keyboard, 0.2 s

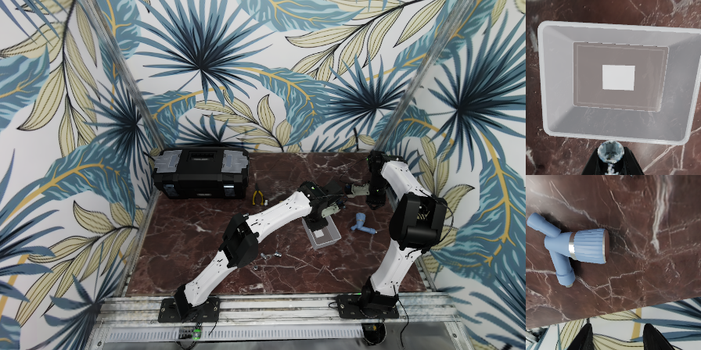R 464 784 454, 24 97 -9, 33 0 95, 38. L 199 776 364, 20 97 11, 34 4 -94, 16. Camera 896, 1 79 61, 100 -1 0

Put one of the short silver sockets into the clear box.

L> d12 f15 l1 x15
